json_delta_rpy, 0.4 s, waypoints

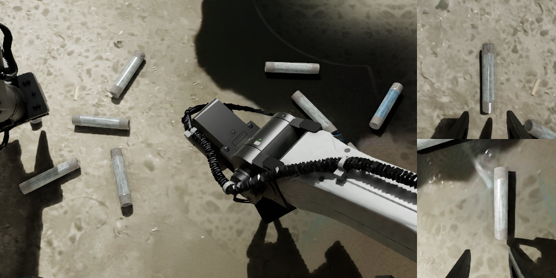R 203 -99 63, 26 -20 -94, -87 -47 -14, 42. L 337 309 57, 43 16 -89, 39 -92 2, 42. Camera 7 -1 682, 40 0 -92, 0 -100 0

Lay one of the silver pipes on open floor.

{"right": {"position": {"x": -10.8, "y": -4.1, "z": -42.3}, "rotation": {"roll": -7.5, "pitch": 5.2, "yaw": 0.7}}, "left": {"position": {"x": 0.0, "y": 1.0, "z": -2.0}, "rotation": {"roll": 0.3, "pitch": -0.1, "yaw": 0.6}}}
